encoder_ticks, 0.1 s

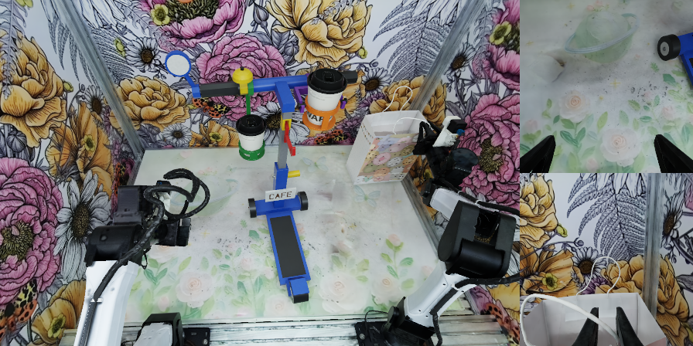R joints -25 106 67 54 -25 8, 518 -469 321, 97 1 24, 2 -100 -3, 17. L joints 2 54 66 -67 5 8, 234 296 236, 57 -8 -82, -14 -99 0, 94. Camera -109 72 860, 64 -2 -77, -3 -100 0
1759,3249,2805,2662,1765,2142,17,2066,2667,2795,1289,2105,2135,94

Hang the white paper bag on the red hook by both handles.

1762,3255,2841,2630,1774,2122,16,2066,2667,2795,1289,2105,2135,94
